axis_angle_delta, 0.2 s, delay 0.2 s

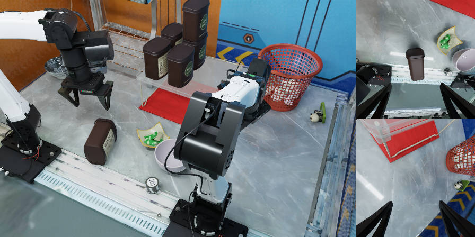R 294 -293 123, 47 6 -88, 78 -50 37, 90. L 107 111 184, 5 -10 -99, 18 -98 10, 94. Camera -437 -434 807, 66 32 -68, 44 -90 0

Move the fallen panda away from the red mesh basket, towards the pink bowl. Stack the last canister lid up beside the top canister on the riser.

right position: 4.5 -3.2 0.8; rotation: 0.59 -0.45 -0.67 14.6; gripper: 9.1
left position: -0.5 -1.2 -0.6; rotation: 0.72 -0.02 0.69 3.3; gripper: 9.5
